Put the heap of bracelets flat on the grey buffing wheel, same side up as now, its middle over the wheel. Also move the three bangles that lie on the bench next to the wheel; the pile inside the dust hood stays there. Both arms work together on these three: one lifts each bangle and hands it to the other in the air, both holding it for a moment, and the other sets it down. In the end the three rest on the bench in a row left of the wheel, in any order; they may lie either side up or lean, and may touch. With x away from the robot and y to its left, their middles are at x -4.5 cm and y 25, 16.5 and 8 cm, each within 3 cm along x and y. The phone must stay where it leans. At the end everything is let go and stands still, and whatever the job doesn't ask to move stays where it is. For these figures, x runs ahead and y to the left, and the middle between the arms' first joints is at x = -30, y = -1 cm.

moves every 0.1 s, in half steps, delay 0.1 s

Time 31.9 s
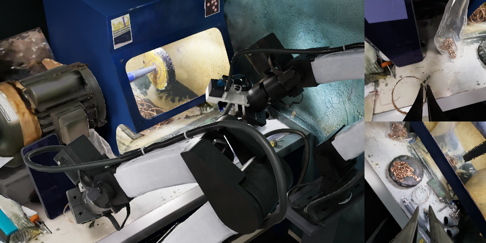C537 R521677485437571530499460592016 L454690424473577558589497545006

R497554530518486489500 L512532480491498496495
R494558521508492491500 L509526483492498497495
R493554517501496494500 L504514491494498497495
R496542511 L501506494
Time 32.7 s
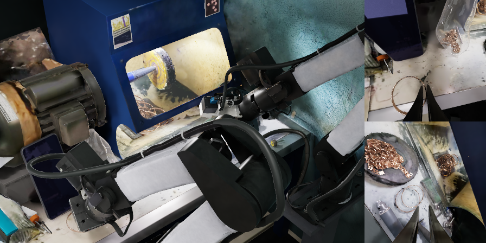C537 R518687492438570535491450586016 L455694421474580554589498546006

R505510497
R505510497
R505510497
R503508494
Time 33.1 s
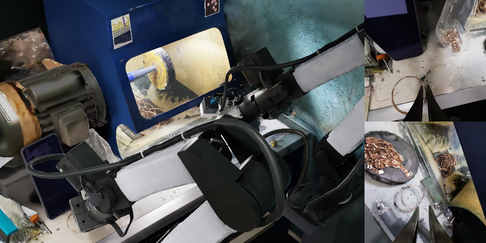C537 R519688492438571535491450586016 L455694421475580554589497546006

R499504496
R499500496
R497500495
R499500496
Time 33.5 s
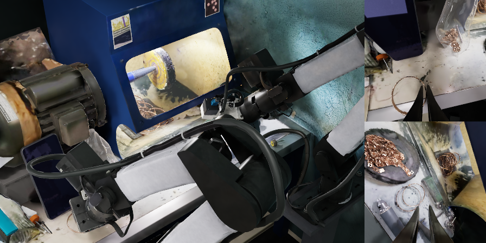C537 R519689492438571534491450586016 L455694421475580554589497546006

hold
hold
hold
hold
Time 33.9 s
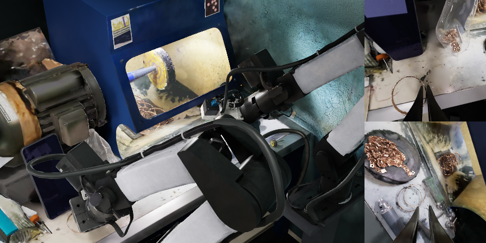C537 R519689491438571533490451586016 L455694421475580554589497546006

R495504503 L497506504
R491508504 L497512506
R484524507 L496526509
R480536507 L501540508
R487542506 L506546501
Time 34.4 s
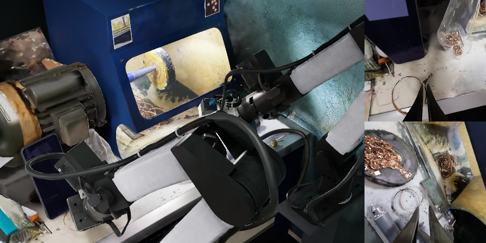C537 R517690493437569535491449586016 L453695423473579555589499546006

R491542502497502495500 L511544498497498495495
R491536502 L511534498
R493532503 L511528498
R496524499 L511520498
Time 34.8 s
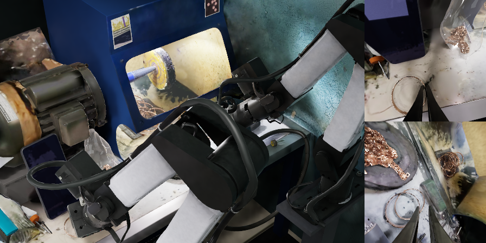C537 R515696495437570534491449586016 L453700423473579555589499546006

R498518500 L511514498
R498512498 L511512498
R498510498 L509512498
R500506498 L510512500
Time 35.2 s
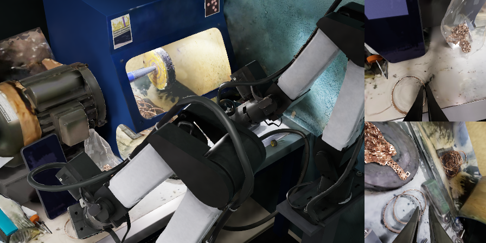C537 R515698495437570534491450586016 L453701423473579555589498546006

R500506498 L506510499
R500506498 L504506499
R500506498
R500506498
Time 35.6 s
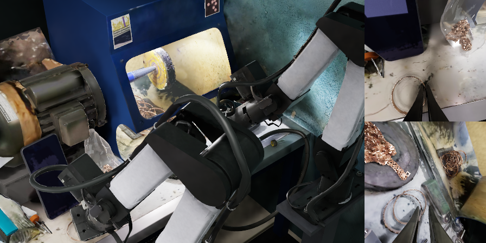C537 R515698495437570534491450586016 L454702423474580554588498547006

hold
hold
hold
hold
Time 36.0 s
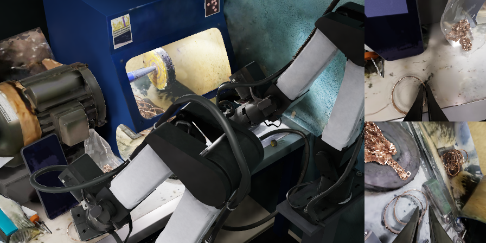C537 R515698495438571534491450586016 L454702423474580554588498547006

hold
R498500500500498500484 L500500500500502500514
R498500500500498500484 L500500500500502500510
L500500500500502500506
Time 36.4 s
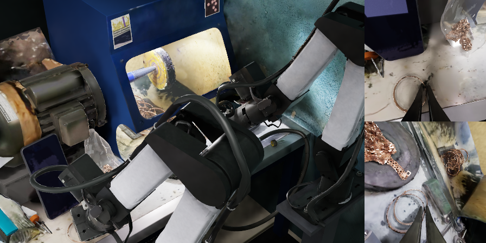C537 R515699495439571534491450586004 L454702422474580554588498547013

hold
hold
hold
hold
R498494500502498502497 L500494502
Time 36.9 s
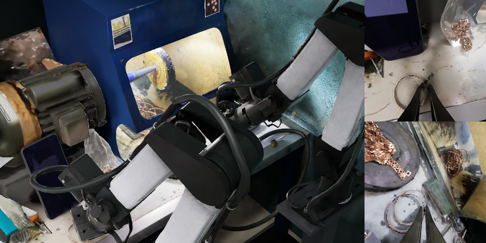C537 R515699495438571534491450586004 L454702422474580554588498547016

R498490500504500503497 L502490502
R498480500509500508497 L500480502
R498470500514500511497 L497470504
R500458500518500513497 L495452507
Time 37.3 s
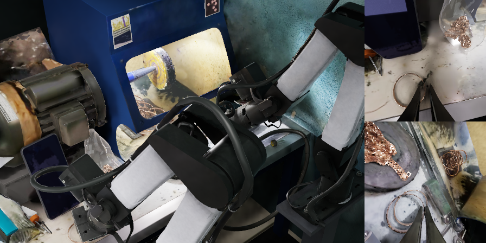C537 R515698495437569535491449586004 L456702421475581553589497546016

R499450504521500516497 L487436514505500505500
R504446503521502516497 L486420522512498502500
R506446499518502512497 L489418524515494497500
R514440490515502509497 L501422527519492485500
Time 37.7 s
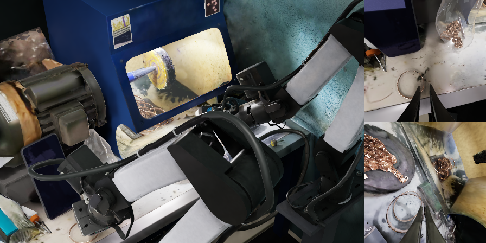C537 R515691494431561540495441581004 L457696421478583552589495546016

R523436484511502506497 L509426528523488476500
R534434470507502505497 L517430532526486468500
R539432463503504505497 L520432532529486465500
R528436456488508508497 L522432533529484463500
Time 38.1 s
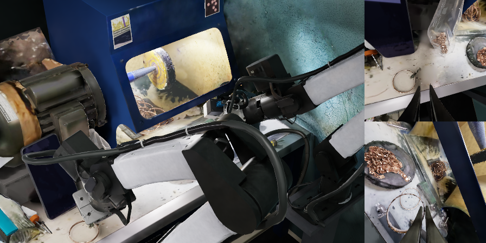C537 R519683489431559541495440580004 L461689423488582556585479549016

R514438458477514514497 L522430533530484461500
R491438462460522519497 L524428533530484461500
R474436465447528523497 L525428531530482459500
R466444463436532525497 L527428531530482459500
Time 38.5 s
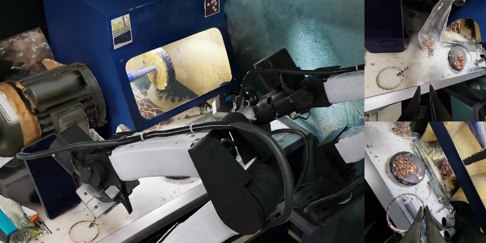C537 R523679480432566534499453588004 L466683426501577563575457551016

R463448459430534526497 L527428531530484459500
R462456450422532524497 L527428529528484458504
R461454448420532526497 L529428528528484456500
R457452445420530526497 L529426528528484456500
